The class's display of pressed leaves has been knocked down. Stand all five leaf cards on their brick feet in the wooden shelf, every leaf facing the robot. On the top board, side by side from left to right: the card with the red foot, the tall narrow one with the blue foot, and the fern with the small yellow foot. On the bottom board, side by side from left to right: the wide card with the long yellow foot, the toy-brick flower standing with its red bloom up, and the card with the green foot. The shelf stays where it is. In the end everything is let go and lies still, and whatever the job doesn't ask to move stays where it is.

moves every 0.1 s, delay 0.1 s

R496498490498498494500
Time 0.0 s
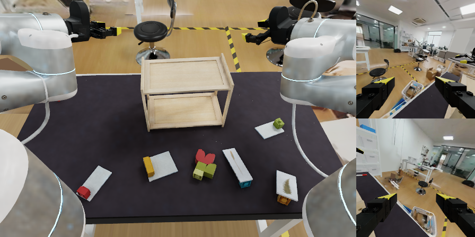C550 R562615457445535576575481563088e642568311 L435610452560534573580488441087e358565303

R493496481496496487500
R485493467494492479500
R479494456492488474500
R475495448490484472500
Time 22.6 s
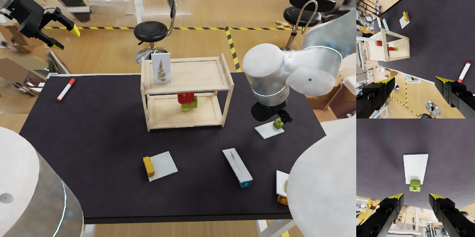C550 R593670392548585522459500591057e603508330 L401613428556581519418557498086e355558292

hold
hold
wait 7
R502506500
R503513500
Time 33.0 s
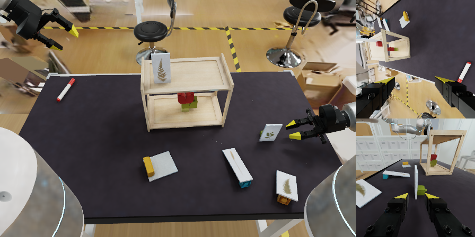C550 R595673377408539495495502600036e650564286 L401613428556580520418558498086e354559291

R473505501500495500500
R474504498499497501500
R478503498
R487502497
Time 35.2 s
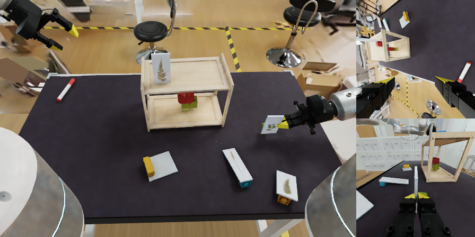C550 R581665386409539491491503600005e647561294 L401613428556580520418558498086e354559291

R462490570501500500496
R460494562
R456497552
R461501529
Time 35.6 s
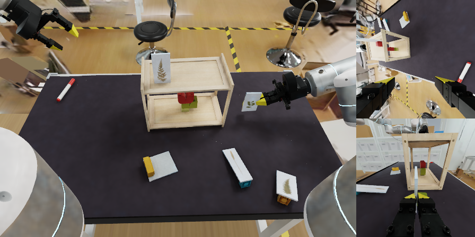C550 R566663410409540491492503600005e643566310 L401613428556580520418558498086e354559291

R468504510
R484504501
R494502498
hold
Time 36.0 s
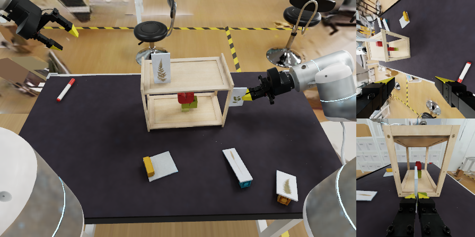C550 R557664413409539491491502600005e640569315 L401613428556580520418558498086e354559291

hold
hold
R494500500
R488500499
R474500496
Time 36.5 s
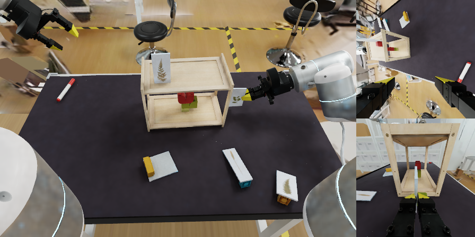C550 R556664413409540492492503600006e640570316 L401613428556580520418558498086e354559291

R463500495
R453498493
R450497493
R451497494
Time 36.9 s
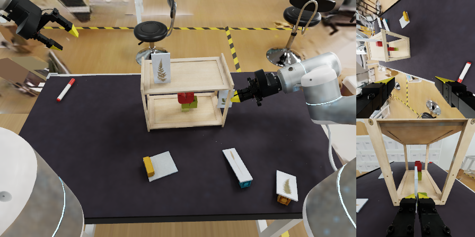C550 R542666412409541492493503600006e639572318 L401613428556580520418558498086e354559291

R453497494
R466501495
R477506495
R491510497
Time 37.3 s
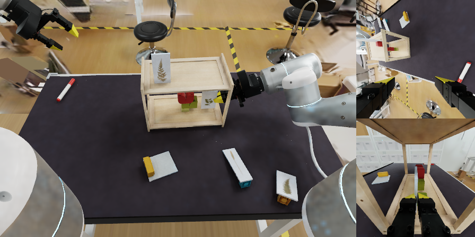C550 R528666411408539492492502600006e637575321 L401613428556580520418558498086e354559291

R497510498
R500507500
R501504501
R500503501500500501523
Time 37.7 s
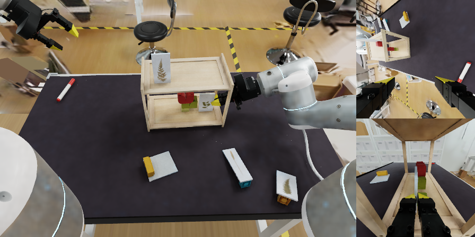C550 R527669410409539491492503600006e636577322 L401613428556580520418558498086e354559291

R500502500500500501523
R500501500500500500516
hold
hold
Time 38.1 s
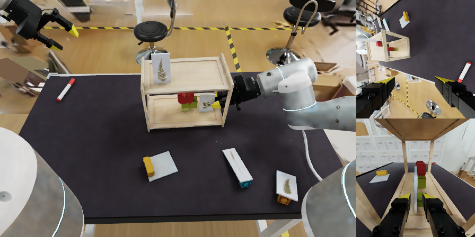C550 R527670410408539491491503600027e636578322 L401613428556580520418558498086e354558291

hold
R503499501 L507498492496496502500
R506498501 L514496484492491504500
R516496502 L529495469488486507500
R525495504 L539495457484481509500
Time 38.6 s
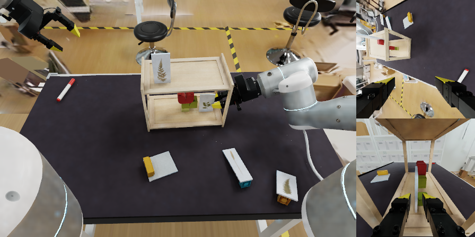C550 R529669409408539490490503599027e637576321 L406611423549585519418552477086e355550287

R545493508 L547498447482479511500
R558491509 L549501444483477512500
R568482511502503495500 L550506442484476513500
R569474510504504492500 L550510442485475514500e532432492
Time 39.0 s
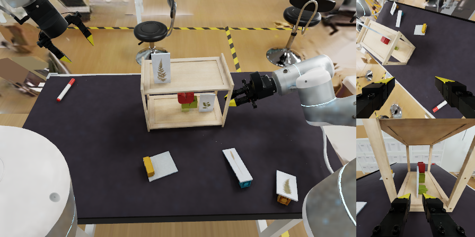C550 R548665411409540490491503600027e639568316 L423610403529595511430529434086e362528281

R563462506506504488540 L549516443487475515500e538434499
R557456502507504486540 L548521442488475515500
R551450500508503485540 L546529443490476514500
R548450499508504485527 L546534446492477515500
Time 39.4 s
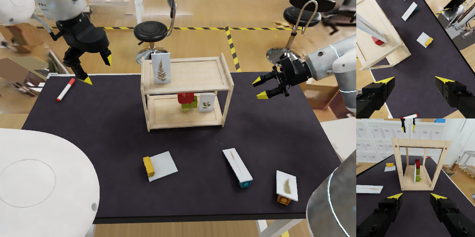C550 R574650412419558500496495600073e642548305 L441616383506600504464506407086e377504283

R548450498508504485514 L544543447493479514500
R549451497508503485505 L542548450494480514500
R547452498508504486500 L538554451495481514500e555479558
R545454499508504486500 L536556454496483514500
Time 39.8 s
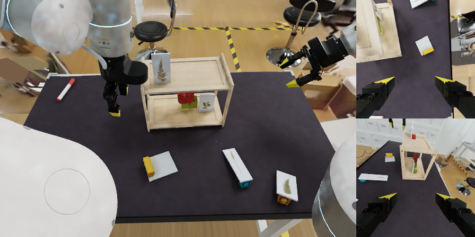C550 R594631412434574511499484599086e640529293 L456634366486599497501497400086e397492299

R534465498506503489500 L534559455497484513500
R525473499504502492500 L532560458498484513500e549520577
R511487499502501497500 L527560462498487511500e538535574
R502494500 L528557471499491508500
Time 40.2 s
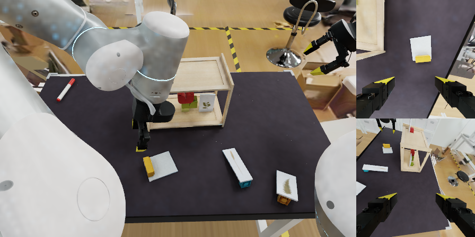C550 R606620412444581518500478598086e636519285 L468657350470595490530499405086e417495325

L516544482499495505500
L508532490e503533532
L502516498e490522516
L503506499
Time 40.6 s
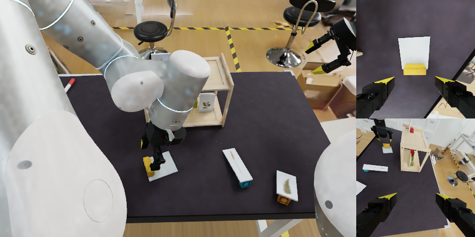C550 R605620411444581518500478598086e636518284 L472670345467593488534500406086e424505340

hold
hold
hold
L500507500
L499513500
